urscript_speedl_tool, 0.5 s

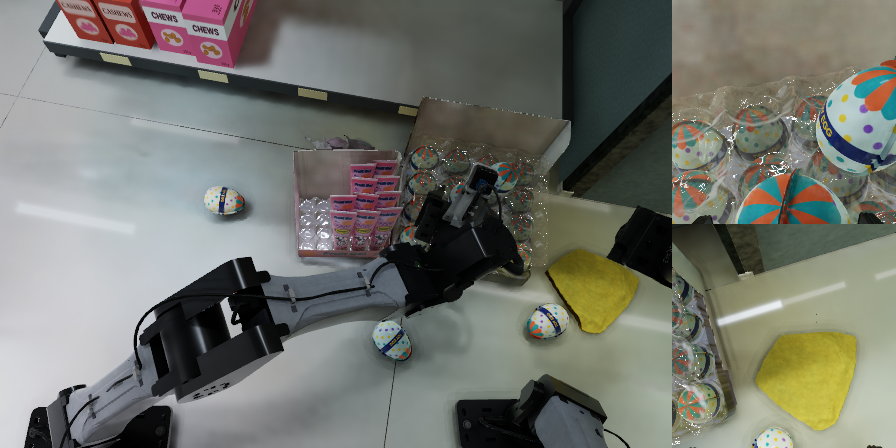R 413 548 207, 26 84 48, 88 0 -47, 73. L 221 669 327, 35 40 84, 92 1 -39, 66. Camera 785, 3 92 39, 100 -3 0

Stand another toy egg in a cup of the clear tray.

speedl(in_tool([-0.116, -0.096, -0.010, 0.15, -0.08, -0.49]), a=5) # right
rq_move(51) # right
speedl(in_tool([0.079, -0.101, -0.159, 0.07, -0.28, 0.23]), a=5) # left
rq_move(73) # left
